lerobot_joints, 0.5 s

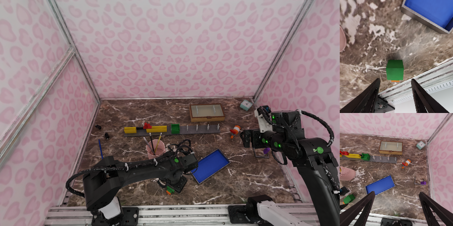R joints 9 55 78 -71 4 3, 233 -279 313, 66 5 -75, 8 -100 0, 94. L joints -65 95 63 -57 0 -30, 121 46 70, 1 -1 -100, -58 -81 0, 65. Camera -117 58 883, 63 0 -77, -1 -100 -1
{"right_j1.pos": 9.3, "right_j2.pos": 55.5, "right_j3.pos": 78.4, "right_j4.pos": -71.2, "right_j5.pos": 3.6, "right_j6.pos": 2.5, "right_grip.pos": 100, "left_j1.pos": -64.7, "left_j2.pos": 94.9, "left_j3.pos": 62.7, "left_j4.pos": -57.2, "left_j5.pos": -0.2, "left_j6.pos": -29.6, "left_grip.pos": 69}

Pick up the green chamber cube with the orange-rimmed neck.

{"right_j1.pos": 9.3, "right_j2.pos": 55.5, "right_j3.pos": 78.4, "right_j4.pos": -71.2, "right_j5.pos": 3.6, "right_j6.pos": 2.5, "right_grip.pos": 100, "left_j1.pos": -64.7, "left_j2.pos": 98.7, "left_j3.pos": 57.0, "left_j4.pos": -48.5, "left_j5.pos": -0.2, "left_j6.pos": -29.6, "left_grip.pos": 68}
